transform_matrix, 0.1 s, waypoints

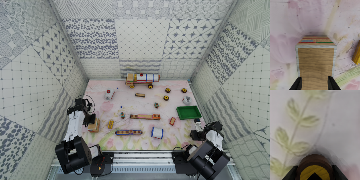R 144 -407 20, 31 1 -95, 0 -100 -1, 51. L 218 380 109, 15 2 -99, 7 -100 -1, 40. Camera -112 59 894, 63 -1 -78, -1 -100 0
right matrix: 0.950 0.002 0.311 0.144 0.000 -1.000 0.006 -0.407 0.311 -0.006 -0.950 0.020; gripper: 0.051
left matrix: 0.987 0.072 0.146 0.218 0.070 -0.997 0.022 0.380 0.148 -0.011 -0.989 0.109; gripper: 0.040

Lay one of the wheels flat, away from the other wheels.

right matrix: 0.941 0.028 0.338 0.148 0.025 -1.000 0.011 -0.407 0.339 -0.002 -0.941 0.024; gripper: 0.010
left matrix: 0.988 0.072 0.135 0.218 0.070 -0.997 0.023 0.380 0.137 -0.014 -0.991 0.109
